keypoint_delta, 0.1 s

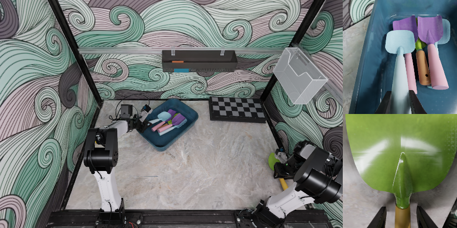R 546 869 319, -2 100 -6, 100 1 -7, 44. L -137 809 615, 54 65 53, 71 -1 -71, 25. Camera 884, 0 76 65, 100 0 0

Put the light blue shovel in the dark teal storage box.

R500498502497501500506501500 L500500500483500517517499483
